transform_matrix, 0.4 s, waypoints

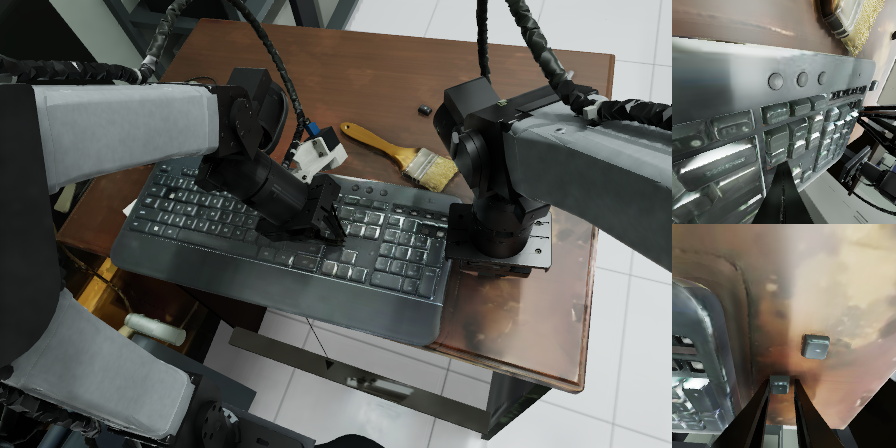R 283 -7 14, -1 -1 -100, 16 -99 1, 27. L 266 174 26, 5 -52 -85, 5 -85 52, 0. Camera 49 -1 547, 39 31 -87, 35 -92 -17
right matrix: 0.988 0.157 -0.009 0.283 0.157 -0.988 -0.008 -0.007 -0.010 0.006 -1.000 0.014; gripper: 0.027
left matrix: 0.997 0.050 0.054 0.266 0.071 -0.850 -0.522 0.174 0.020 0.524 -0.851 0.026; gripper: 0.000

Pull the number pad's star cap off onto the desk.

right matrix: 0.988 0.153 -0.006 0.282 0.153 -0.988 -0.003 -0.014 -0.007 0.002 -1.000 0.027; gripper: 0.000
left matrix: 0.997 0.067 0.025 0.260 0.070 -0.860 -0.505 0.175 -0.012 0.506 -0.863 0.012
